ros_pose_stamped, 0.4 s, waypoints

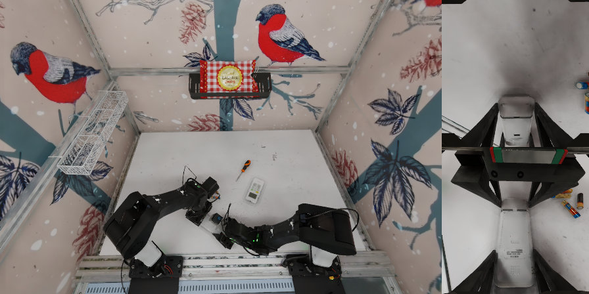R 137 65 14, 41 64 -64, 84 -54 1, 56. L 189 146 22, 1 1 -100, 83 -55 1, 55. Camera -117 55 875, 64 -1 -77, -1 -100 0
right_pose: {position: {x: 0.1371, y: 0.0654, z: 0.0135}, orientation: {x: -0.793, y: -0.438, z: -0.372, w: 0.201}}
right_gripper: {position: 0.0556}
left_pose: {position: {x: 0.1893, y: 0.1458, z: 0.0216}, orientation: {x: -0.881, y: -0.474, z: -0.008, w: 0.001}}
left_gripper: {position: 0.0547}

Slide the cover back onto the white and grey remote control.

right_gripper: {position: 0.0400}
left_pose: {position: {x: 0.1705, y: 0.1162, z: 0.0210}, orientation: {x: -0.880, y: -0.469, z: 0.063, w: -0.032}}
left_gripper: {position: 0.0443}
